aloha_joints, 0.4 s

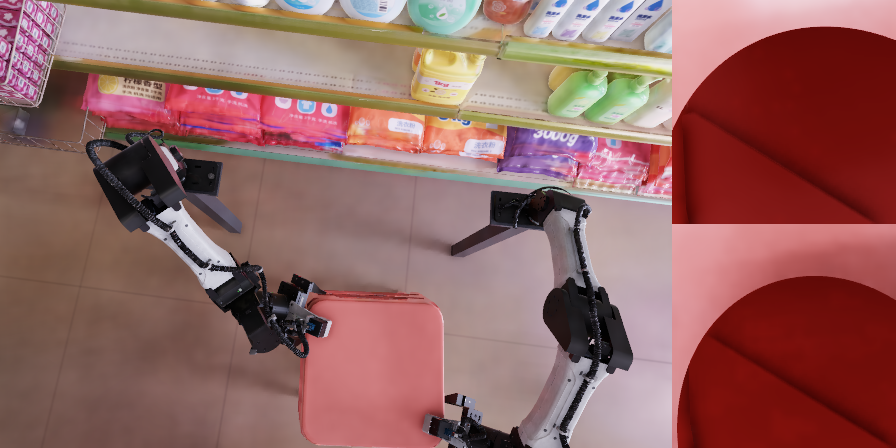R joints 169 147 120 -56 46 90, -476 -205 180, 6 72 -70, 97 -19 -12, 94. L joints -139 115 60 -1 -31 -23, -280 62 180, -3 -71 -70, -96 21 -16, 94. Camera -273 24 1147, 20 1 -98, 11 -99 1
[-2.426, 2.001, 1.051, -0.013, -0.540, -0.403, 1.00, 2.949, 2.559, 2.088, -0.983, 0.796, 1.573, 1.00]

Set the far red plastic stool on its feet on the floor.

[-2.427, 2.002, 1.048, -0.014, -0.548, -0.389, 0.37, 2.949, 2.557, 2.091, -0.990, 0.771, 1.574, 0.36]
